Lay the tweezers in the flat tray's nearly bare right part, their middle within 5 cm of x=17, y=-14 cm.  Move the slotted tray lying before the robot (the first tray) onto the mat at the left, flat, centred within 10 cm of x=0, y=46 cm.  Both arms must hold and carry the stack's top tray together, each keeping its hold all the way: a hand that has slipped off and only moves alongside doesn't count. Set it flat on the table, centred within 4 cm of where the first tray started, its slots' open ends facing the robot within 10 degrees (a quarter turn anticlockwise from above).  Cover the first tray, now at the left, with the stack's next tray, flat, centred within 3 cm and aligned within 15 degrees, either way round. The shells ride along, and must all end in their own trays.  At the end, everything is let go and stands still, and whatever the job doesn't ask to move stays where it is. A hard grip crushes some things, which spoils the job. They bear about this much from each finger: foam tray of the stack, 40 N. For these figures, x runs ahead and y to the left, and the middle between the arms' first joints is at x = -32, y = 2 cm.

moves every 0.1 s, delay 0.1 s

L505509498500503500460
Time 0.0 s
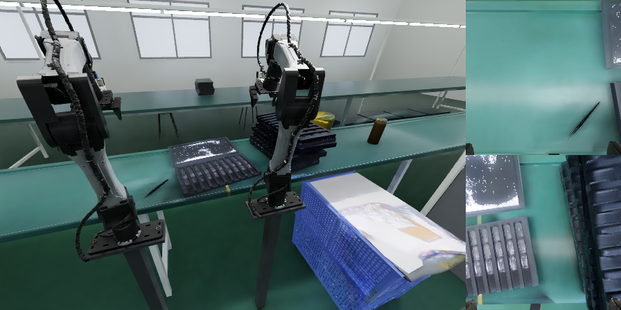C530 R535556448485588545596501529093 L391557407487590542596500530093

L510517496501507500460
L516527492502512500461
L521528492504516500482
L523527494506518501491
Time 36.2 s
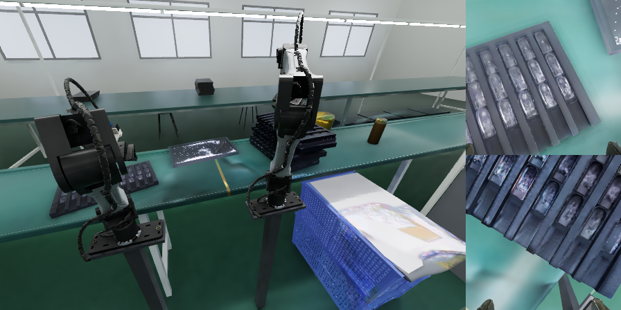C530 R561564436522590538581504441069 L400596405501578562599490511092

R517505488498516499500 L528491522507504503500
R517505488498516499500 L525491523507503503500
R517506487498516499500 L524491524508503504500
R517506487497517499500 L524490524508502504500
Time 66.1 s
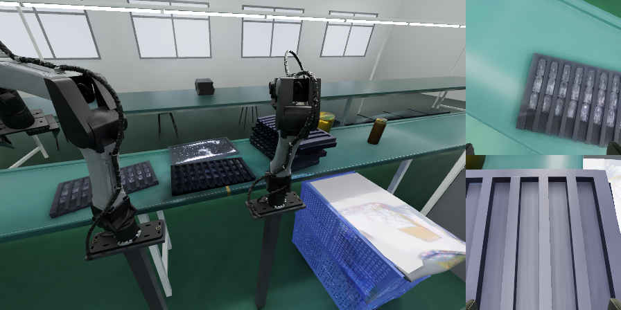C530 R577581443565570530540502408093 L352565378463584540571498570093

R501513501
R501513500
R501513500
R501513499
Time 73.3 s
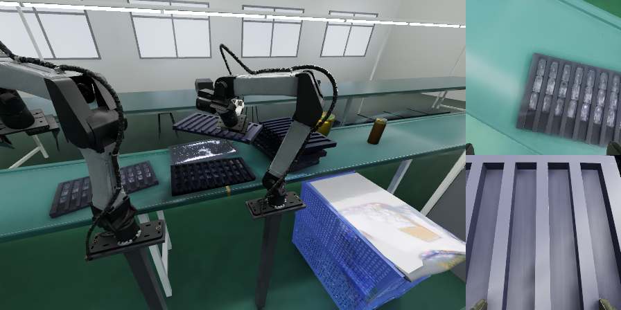C530 R505578431521571568594504466078 L352565378463584540571498570093

R457507493501487498500
R457508492501487498500
R457510491501487498500
R457511491501487498500
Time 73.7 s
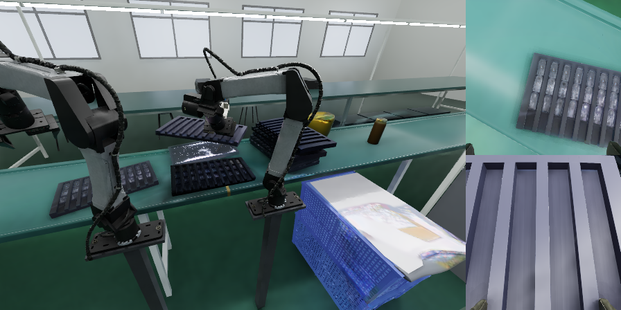C530 R491581428512571570597505478078 L352565378463584540571498570093

R456513490501487497500
R456514489501487498500
R456514489501487498500
R456514488501487498500
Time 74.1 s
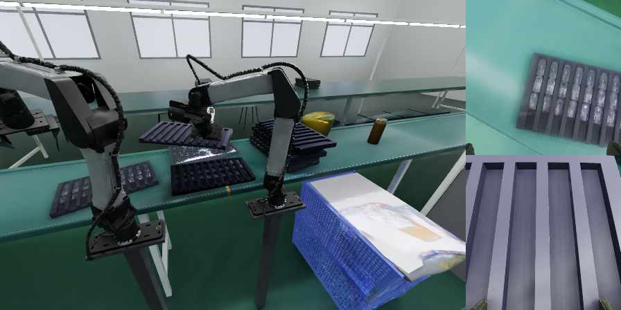C530 R478584425504570571599505490078 L352565378463584540571498570093

R455514488501487498500
R455515488501487498500
R455515488501486498500
R455515488500486498500
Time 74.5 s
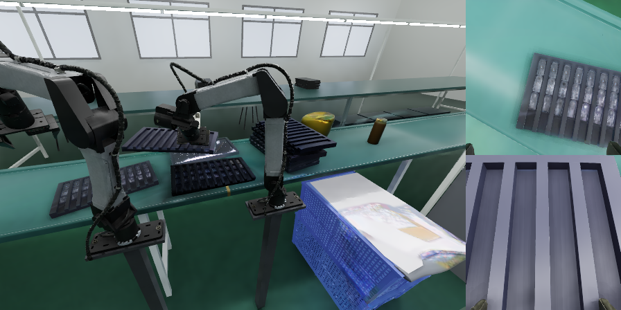C530 R464588422496570572600505501078 L352565378463584540571498570093

R454515487500486498500
R453516486500486498500
R453517485499486498500
R453518484499486498500
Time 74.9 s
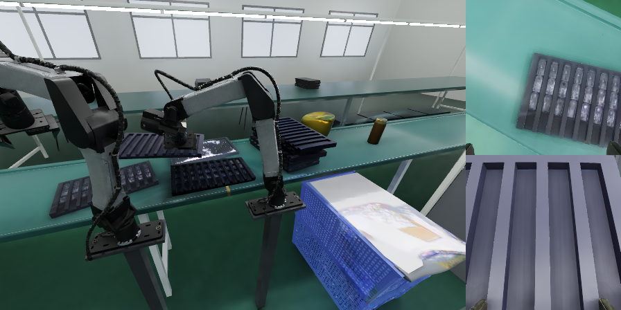C530 R451592420488569572599504512078 L352565378463584540571498570093

R453518484499486498500
R452518484499486498500
R452519483498485498500
R452519483498485498500
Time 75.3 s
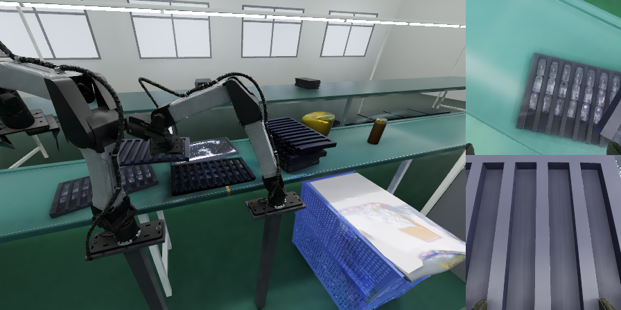C530 R437596418481568571597504523078 L352565378463584540571498570093

R452519483498485498500
R452519482498485498500
R452519482498485498500
R452520481498485498500
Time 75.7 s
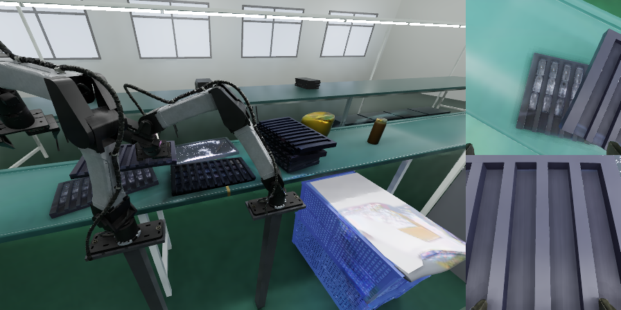C530 R423600415474568568594504533078 L352565378463584540571498570093

R452520481499485498500
R455526481499485498500
R460530482498486498500
R466532483498488497500
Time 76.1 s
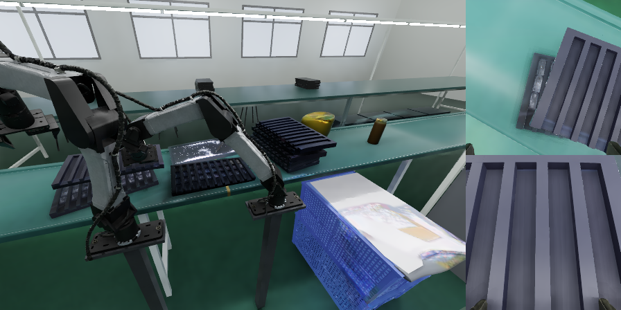C530 R409605413467568565590503543078 L352565378463584540571498570093

R472527485498490498500
R480525487498492499500
R487523487498493499500
R490522488498494500500
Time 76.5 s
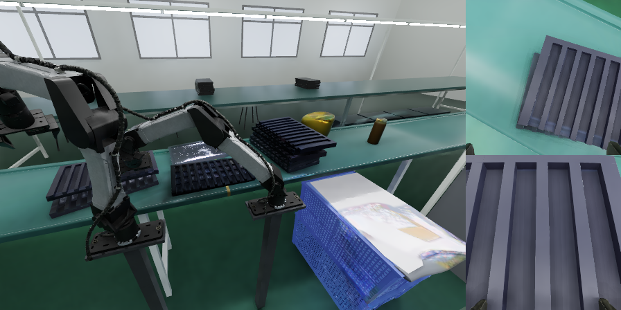C530 R403611412464569563588502548078 L352565378463584540571498570093

R492524488498494500500
R494526488498495499500
R496529488498495497500
R497528489498495497500
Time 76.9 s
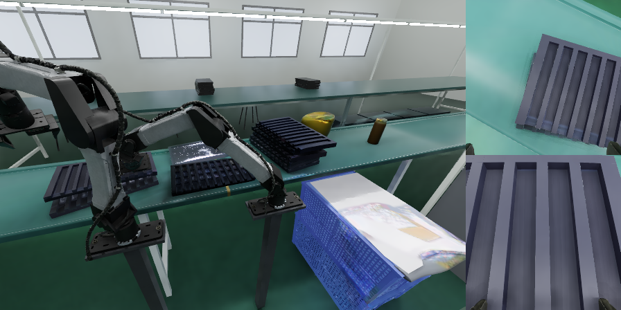C530 R401613412462568563587504549078 L352565378463584540571498570093

R498529489498495497500
R499528489498495497500
R498525489498495497500
R498522489498496497500
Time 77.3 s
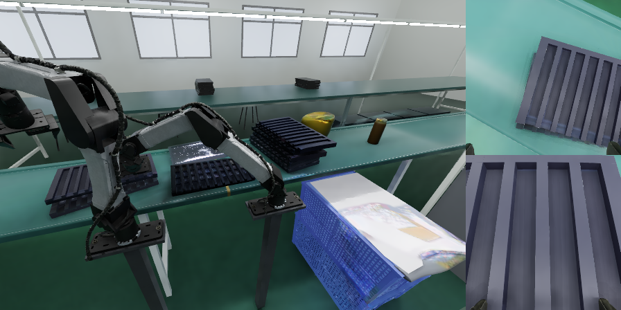C530 R401616411462568563587504549078 L352565378463584540571498570093

R498520489498496497500
R499519489498496497500
R499518489498496497500
R499517489498496497500
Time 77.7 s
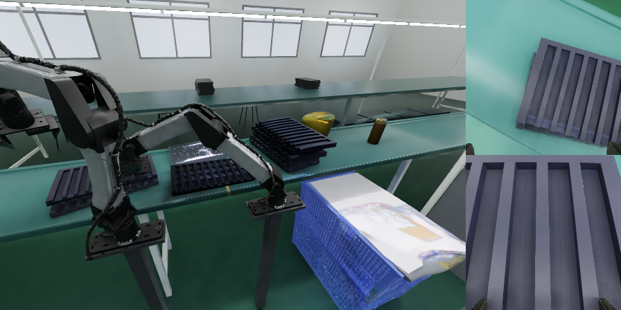C530 R401617411462568563587504549078 L352565378463584540571498570093

R499516490498496497500
R501514493498497497500
R501508497
hold
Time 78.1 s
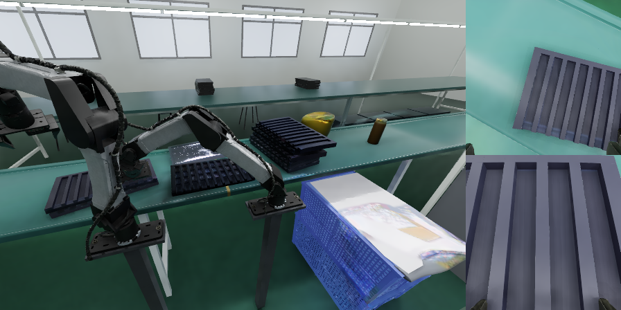C530 R400621409461570560586502552078 L352565378463584540571498570093

hold
hold
R500500500500500500516
R500499499500500500516
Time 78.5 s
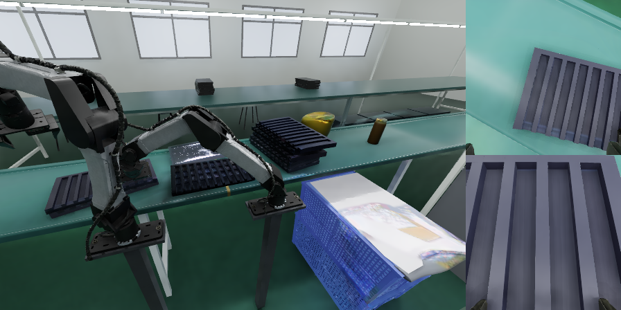C530 R400621409461570560585503552080 L352565378463584540571498570093

R501496500500500500511
R502494500
R503490500
R503487501
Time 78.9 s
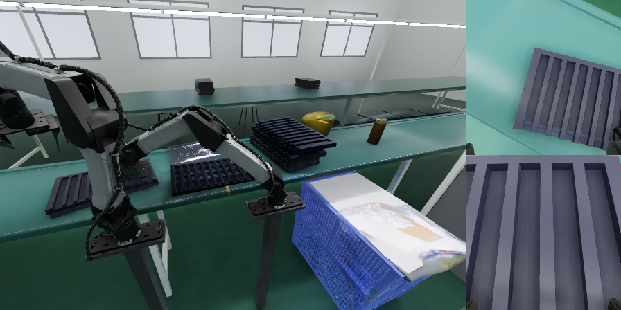C530 R400621408460570560585504552093 L352565378463584540571498570093

R503481501
R502474501
R505458501
R510444502
R526437504
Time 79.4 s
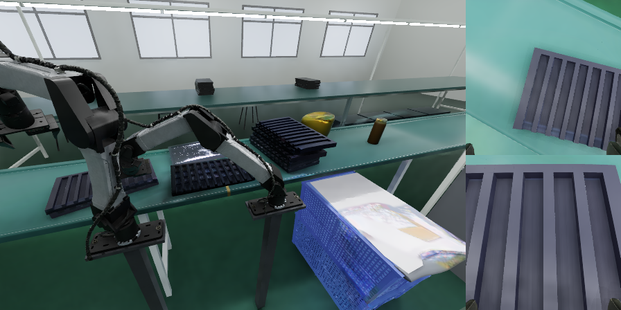C530 R399617408461570559585504552093 L352565378463584540571498570093

R541429507
R537439507
R541444507
R546453510
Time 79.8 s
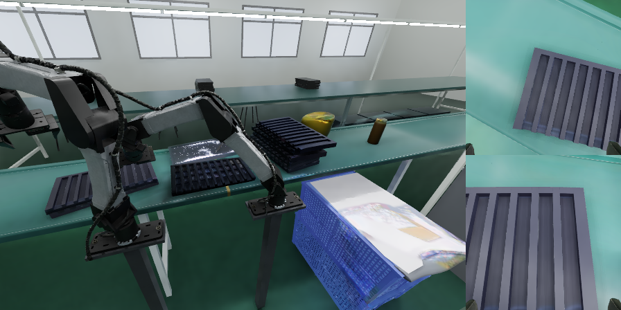C530 R406600408459570559585505553093 L352565378463584540571498570093

R541472509501501496500
R527477507
R513482504
R511490503
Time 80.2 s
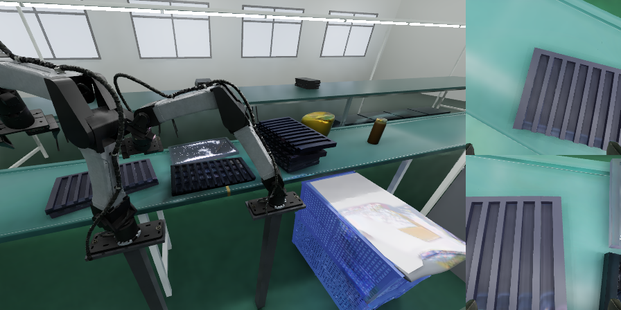C530 R414593410459570559585505553093 L352565378463584540571498570093

R510491503
R510491503
R509490503
R507490502
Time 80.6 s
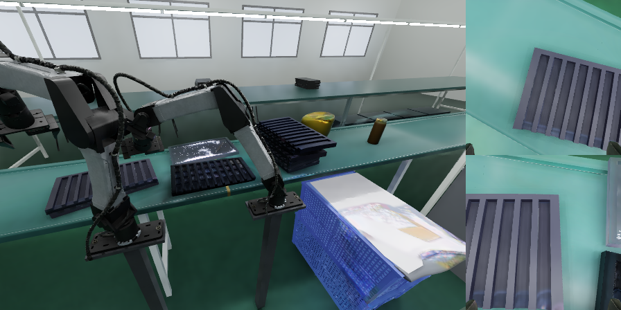C530 R416593409461570559585503553093 L352565378463584540571498570093

R505492502
R502496502
R501501502
R500503502
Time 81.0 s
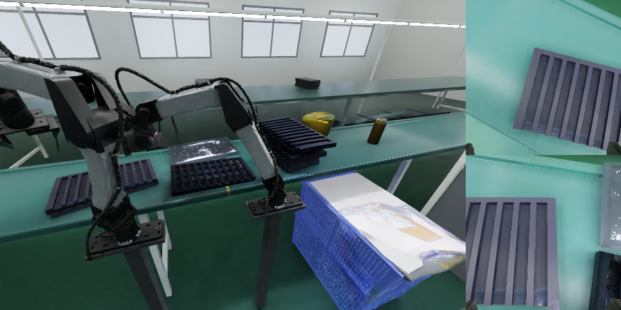C530 R417590410460570559585504553093 L352565378463584540571498570093

R500503501
R499502500
R499502500
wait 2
R499502500
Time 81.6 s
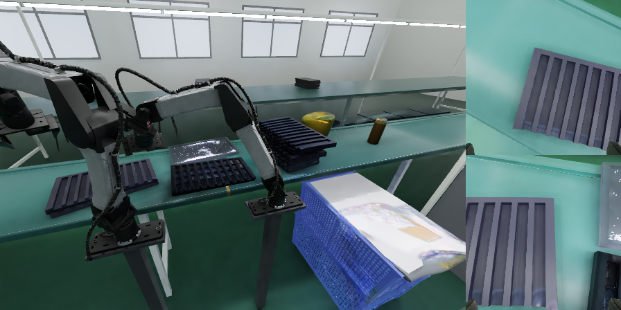C530 R417590410461570560585503553093 L352565378463584540571498570093

R499502500
R499502500
R499502500
R499502500
R499502500
R499502499
R499502500
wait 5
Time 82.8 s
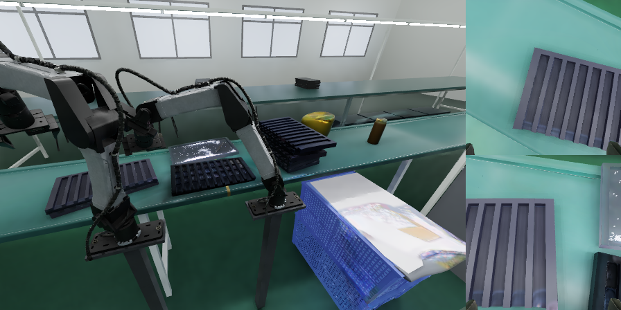C530 R417590410461570560585503552093 L352565378463584540571498570093

done
